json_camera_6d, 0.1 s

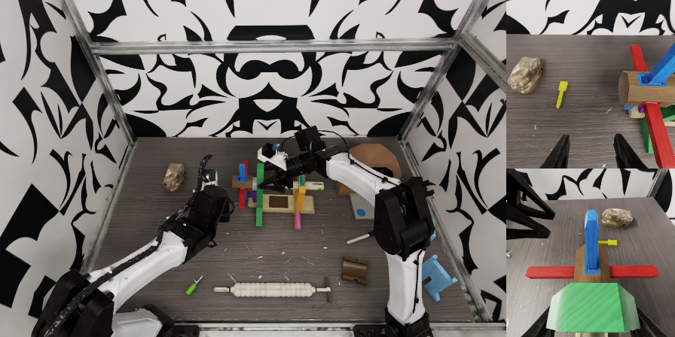R 29 27 893, -86 28 42, 5 -78 63, 64. L -113 89 854, 1 -30 95, 100 1 -1, 41. Camera 882, 0 -63 -78
{"right": {"position": [0.029, 0.027, 0.893], "rotation": [-0.504, -0.564, -0.654, 0.050, -0.775, 0.630], "gripper": 0.064}, "left": {"position": [-0.113, 0.089, 0.854], "rotation": [0.001, -0.954, -0.301, 1.000, 0.005, -0.013], "gripper": 0.041}}

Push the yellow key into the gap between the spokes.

{"right": {"position": [0.026, 0.028, 0.892], "rotation": [-0.504, -0.561, -0.657, 0.050, -0.779, 0.626], "gripper": 0.050}, "left": {"position": [-0.127, 0.085, 0.889], "rotation": [0.040, -0.988, -0.147, 0.997, 0.048, -0.055], "gripper": 0.039}}
